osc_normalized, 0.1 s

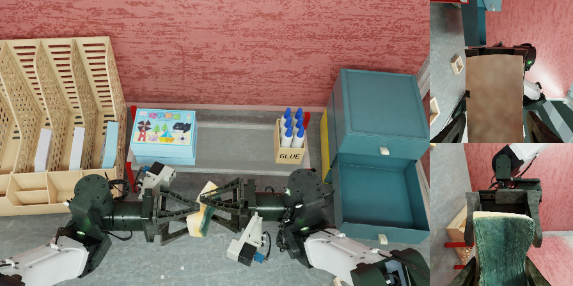R 336 -9 214, 1 100 -1, 3 1 100, 48. L 309 17 218, 1 -100 -1, 2 -1 100, 71. Camera -22 -14 925, 58 -1 -82, 2 -100 2

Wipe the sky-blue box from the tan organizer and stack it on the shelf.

[0.000, 0.000, 0.000, 0.000, 0.000, 0.000, 0.91, 0.041, 0.085, -0.006, 0.009, -0.036, 0.081, -0.53]
